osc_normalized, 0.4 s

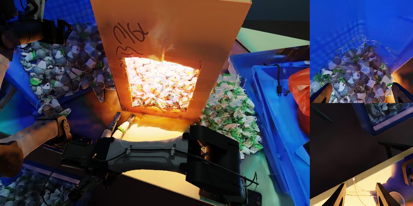R -64 113 420, -4 24 -97, 40 89 20, 48. L 270 361 687, 86 4 -51, 3 -100 -2, 92. Camera -131 -88 1107, 47 15 -87, 30 -95 0

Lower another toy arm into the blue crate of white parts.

[0.612, -0.012, 0.078, -0.323, -0.097, 0.164, -0.05, 0.000, 0.000, 0.000, 0.000, 0.000, 0.000, -1.00]
